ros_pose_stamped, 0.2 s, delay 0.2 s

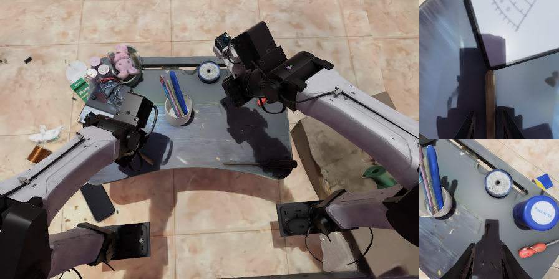R 345 -79 396, 41 24 -88, 50 -87 0, 31. L 247 215 278, 17 22 -96, 75 -66 -1, 32. Camera 64 30 966, 25 -6 -97, -12 -99 3
right_pose: {position: {x: 0.3449, y: -0.0789, z: 0.3957}, orientation: {x: -0.937, y: -0.250, z: -0.237, w: 0.064}}
right_gripper: {position: 0.0308}
left_pose: {position: {x: 0.2469, y: 0.2151, z: 0.2780}, orientation: {x: -0.903, y: -0.406, z: -0.126, w: 0.064}}
left_gripper: {position: 0.0315}

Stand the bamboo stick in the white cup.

right_pose: {position: {x: 0.3449, y: -0.0789, z: 0.3957}, orientation: {x: -0.936, y: -0.250, z: -0.237, w: 0.064}}
right_gripper: {position: 0.0306}
left_pose: {position: {x: 0.2480, y: 0.2142, z: 0.2694}, orientation: {x: -0.903, y: -0.407, z: -0.121, w: 0.068}}
left_gripper: {position: 0.0318}
